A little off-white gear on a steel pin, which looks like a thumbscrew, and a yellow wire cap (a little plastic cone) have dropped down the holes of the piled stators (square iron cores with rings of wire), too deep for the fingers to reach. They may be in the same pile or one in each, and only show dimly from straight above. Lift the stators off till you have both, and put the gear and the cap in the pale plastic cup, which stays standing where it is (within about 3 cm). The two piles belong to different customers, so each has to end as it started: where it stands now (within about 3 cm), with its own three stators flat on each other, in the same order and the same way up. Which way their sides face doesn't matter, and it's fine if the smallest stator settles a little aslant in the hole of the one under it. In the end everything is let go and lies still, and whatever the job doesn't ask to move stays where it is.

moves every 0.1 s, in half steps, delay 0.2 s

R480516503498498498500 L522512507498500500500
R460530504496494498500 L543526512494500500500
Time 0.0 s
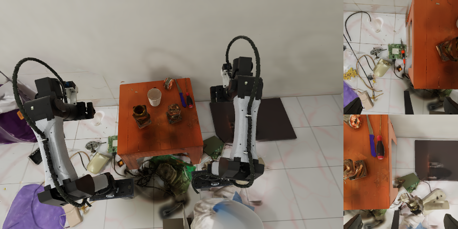C561 R550665360494588548599501510094 L404667339495590544599499514093

R424562504488490497500 L581552520488498499500
R402578499484490497500 L601564525486494499500
R390590497482490495500 L614574531484488499500
R390594499480492495500 L614576535484484499500
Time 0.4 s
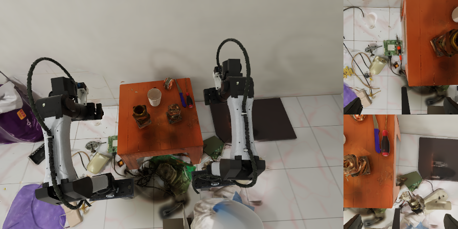C561 R539674360492591541598500519094 L417674340498593537600499507093

R392600505480494493500 L612582539484480499500
R390604505478496493500 L614584537484480499500
R396600503478496493500 L610580535484480499500
R400592501480496495500 L608574533484480499500
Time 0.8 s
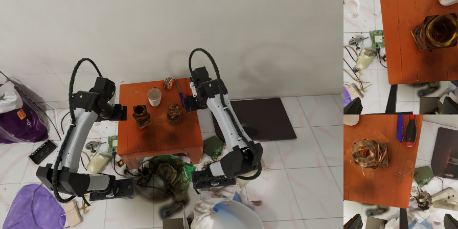C561 R519690359491596528596500529094 L438687344499597524600499507093

R426572498484498495500 L581558526488482499500
R446556493488500495500 L561536523494484500500
R474532491492502496500 L531508519502486498500
R492518492494504496500 L515494513506490498500
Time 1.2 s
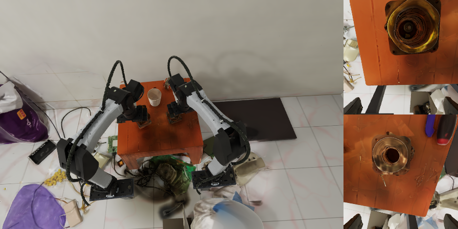C561 R505702359493598518594501533094 L453700347497599513599501511093

R502510492496504496500 L504492508504494500500
R504510492496502496500 L502494506
R504510492496500496500 L502494506
R504510490496500496500 L502494506
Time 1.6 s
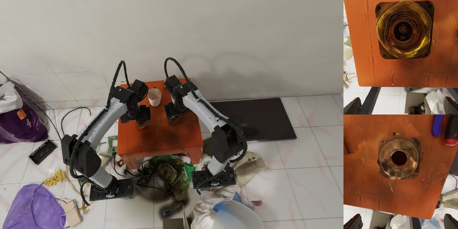C561 R503703359492598518595501532094 L455700348498599514599500515093

R504510492496500496500 L502496504
R504508492496500496500
R502506494
R502504494
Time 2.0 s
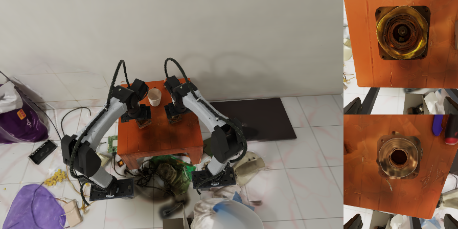C561 R504704359493598517595501532094 L456699349498599515599500515093

R502502496
hold
hold
hold
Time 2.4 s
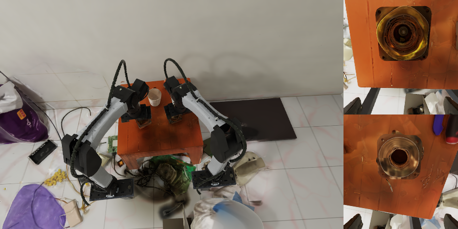C561 R504705359494598517595501532094 L455699349497599515599501516093

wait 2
R526484501504504502500 L495502514492500500500
R552470501510508502500 L489504531482500501500
R596442499518512505500 L489508557476500497500
R632412502528516507500 L483512569470500495500
R648394503536518508500 L487518563474502493500
R648396501536514506500 L493522552478504491500
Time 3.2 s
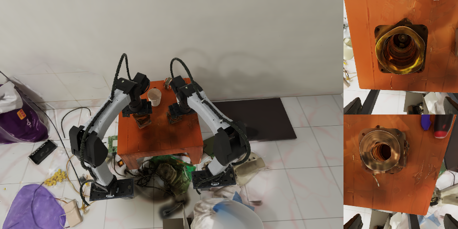C561 R516700359494597522597500524094 L455699359496600508598502517093

R638410499532510506500 L499528526486504491500
R628418500528508505500 L501532514492504492500
R592430504526500507500 L500546502496504494500
R562432507526496507500 L500562500496502494500
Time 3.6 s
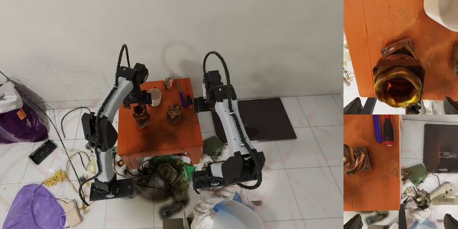C561 R542686359498593538600499508094 L454703368498600502599502517093

R524448507520490505500 L498566494494502494500
R500460506516488505500 L498554496498500494500
R490468506514488503500 L498532500500500494500
R492470506514492503500 L498514502502500494500
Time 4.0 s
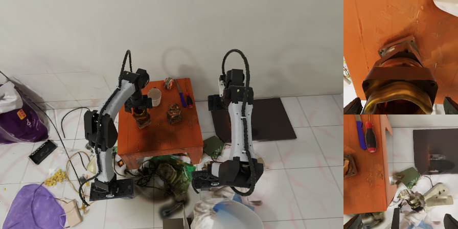C561 R551681359498590543600500507094 L454713366497600497599504516093

R494470506514494503500 L500500504504500494500
R494470506514496503500 L498500502502500494500
R496472506512496503500 L498500498502500494500
R498478506510498502500 L498500498500500494500
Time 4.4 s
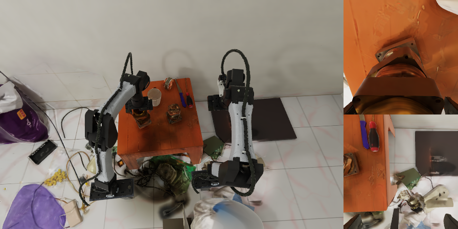C561 R550680359495590544600500509094 L454714366497600498599503516093

R500488506 L498498498
R500498506 L498492500
R500500506 L500492500
R502500504 L500492498
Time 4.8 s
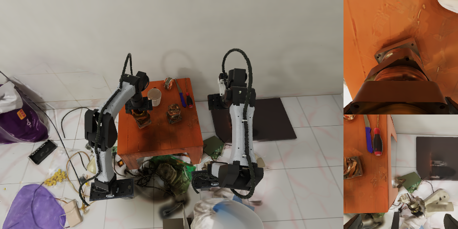C561 R550678359494588547599501511094 L454716366499600497599502516093

L500492498
L500496498
hold
hold
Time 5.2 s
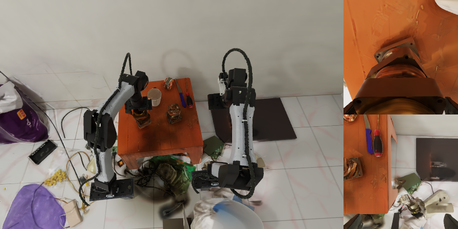C561 R550677359494588548599501511094 L454714366500600498599500515093

hold
hold
hold
L500502500500500500460
L500502500500500500460
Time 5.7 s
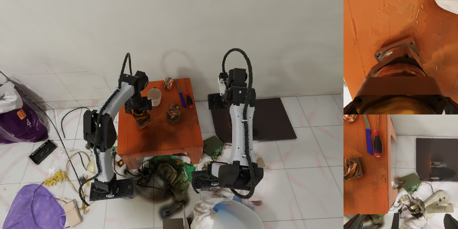C561 R550677360494588548599501510094 L454714366500600498599501515093

L500502498498500500460
L500500496498500500460
L498474492498500500460
L497448488498500500460
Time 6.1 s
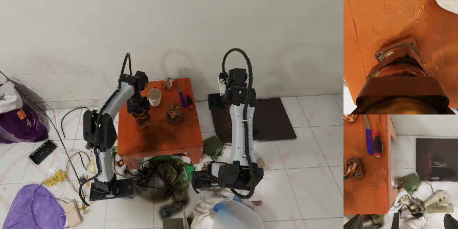C561 R550677360494588548599501510094 L454714366500600498599501516071

L492416498504498498490
L486388511512498495490
L454406536516488495490
L421436554514478497490
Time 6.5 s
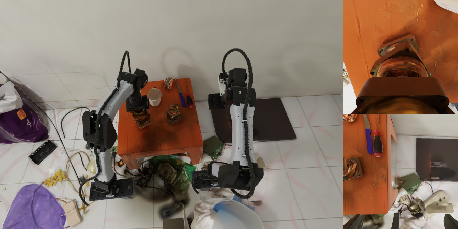C561 R550677360494588548599501510094 L454707367501600499599499516071

L393474561510470500490
L385500568506470500490
L415542560496476502490
L447568555490484502490
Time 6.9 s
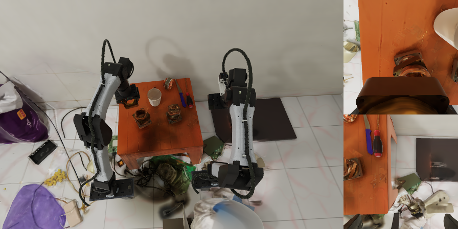C561 R550677360494588548599501510094 L438698375503600508595495531071

L470604543490490502490
L480626539494494502490
L482626533498496502490
L483618531500496502490
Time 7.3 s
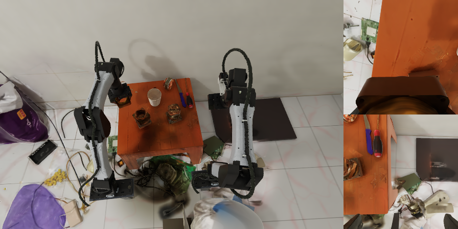C561 R550677360494588548599501510094 L430712381501600500592499538071

L486594533504496502490
L491572526506498502490
L497558522506498502490
L497556518
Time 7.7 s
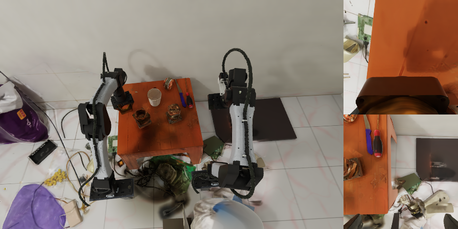C561 R550677360494588548599501510094 L429729381501600497592500540071

L497556512
L496560506498500502490
L496544504
L496530508
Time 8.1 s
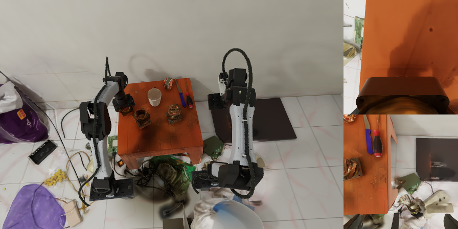C561 R550677360494588548599501510094 L429736382501600498592499540071

L496516508
L496512506
L496512504
L496510504
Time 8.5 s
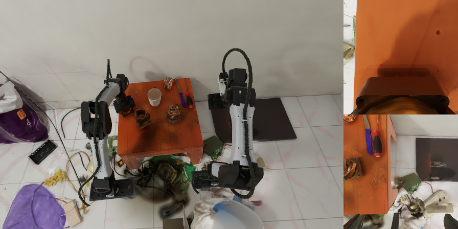C561 R550677360494588548599501510094 L429738382501600498592499540071

L496510502
L496508502
L496504504
L498504504
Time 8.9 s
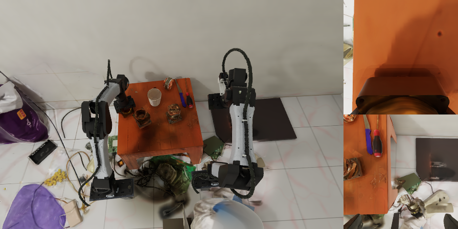C561 R550677360494588548599501510094 L429739382501600498592500540071

L496504504
L498504502
L498504502
L498504502
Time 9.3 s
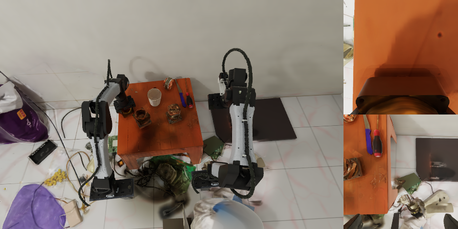C561 R550677360494588548599501510094 L428739382501600497592500540071

L498504502
L498504502
L498504502
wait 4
L498502498500500500523
L498502494498500500523
L500476490496500500521
L503446480492500498500
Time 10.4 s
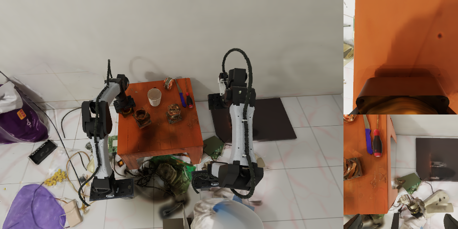C561 R550677360494588548599501510094 L428739383500600498592501540091

L509396480494500496500
L513358473492500496500
L538342452492488496500
L563338429490476496500
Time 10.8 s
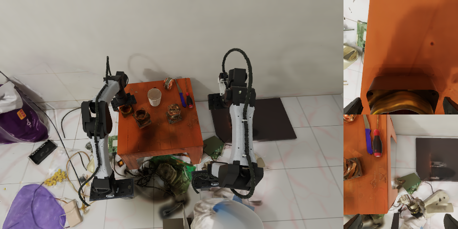C561 R550677360494588548599501510094 L427731386499600500591501540092

L595364401490462494500
L627378396496454494500
L629416398500448492500
L617454402500442492500
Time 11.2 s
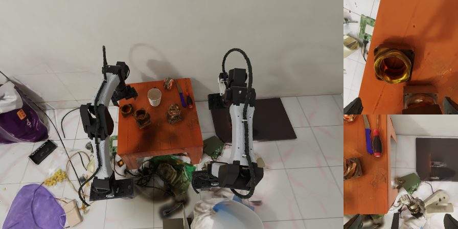C561 R550677360494588548599501510094 L438713381499600501586501552092

L572496418494454494500
L541516442494468494500
L516506465496480494500
L511484475500488494500
